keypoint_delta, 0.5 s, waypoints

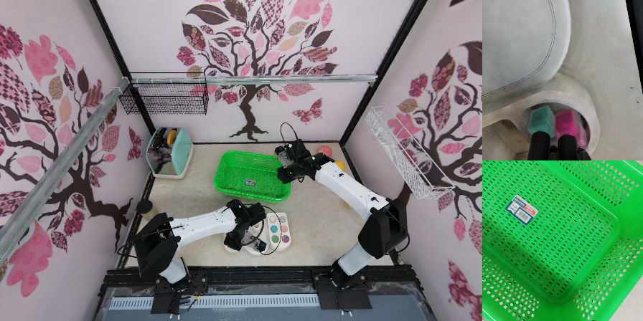R 172 694 500, -24 86 44, 88 0 48, 36. L -29 811 258, -6 100 1, -37 -1 -93, 14. Camera 887, -1 76 64, 100 1 0

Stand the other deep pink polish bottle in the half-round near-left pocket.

R500501499496499500504499503 L497490499491499483497501513
